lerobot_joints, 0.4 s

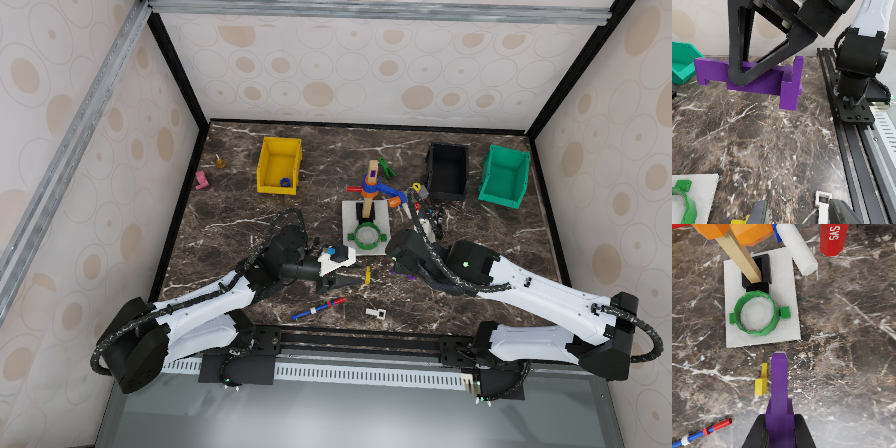R joints 66 68 62 -59 27 63, 184 -95 206, 57 16 -81, -2 -98 -20, 14. L joints -46 56 23 9 41 16, 135 19 184, 4 -95 -31, -100 -4 1, 36. Camera -156 48 978, 46 3 -89, 5 -100 0
{"right_j1.pos": 65.7, "right_j2.pos": 68.1, "right_j3.pos": 62.1, "right_j4.pos": -58.5, "right_j5.pos": 27.2, "right_j6.pos": 62.9, "right_grip.pos": 15, "left_j1.pos": -45.7, "left_j2.pos": 56.1, "left_j3.pos": 22.8, "left_j4.pos": 8.9, "left_j5.pos": 40.7, "left_j6.pos": 16.1, "left_grip.pos": 38}

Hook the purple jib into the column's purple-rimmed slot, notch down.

{"right_j1.pos": 69.0, "right_j2.pos": 72.9, "right_j3.pos": 66.1, "right_j4.pos": -58.0, "right_j5.pos": 30.2, "right_j6.pos": 66.6, "right_grip.pos": 0, "left_j1.pos": -43.5, "left_j2.pos": 56.9, "left_j3.pos": 25.3, "left_j4.pos": 13.3, "left_j5.pos": 46.3, "left_j6.pos": 18.3, "left_grip.pos": 39}
